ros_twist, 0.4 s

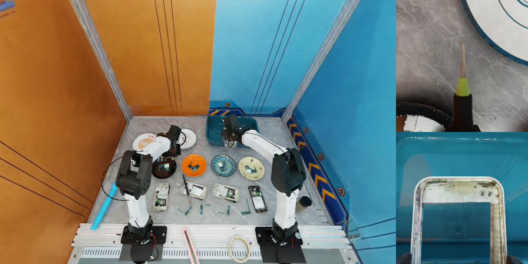R 486 -127 132, 63 -7 -77, -9 -100 2, 69. L 401 216 56, 31 8 -95, 17 -99 -3, 13. Camera -125 64 874, 65 0 -76, 1 -100 0

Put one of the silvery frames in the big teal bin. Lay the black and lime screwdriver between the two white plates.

right_twist: {linear: {x: 0.108, y: 0.042, z: -0.003}, angular: {x: -0.01, y: -0.03, z: 0.00}}
right_gripper: {position: 0.061}
left_twist: {linear: {x: 0.071, y: 0.052, z: -0.004}, angular: {x: -0.01, y: 0.00, z: 0.02}}
left_gripper: {position: 0.007}
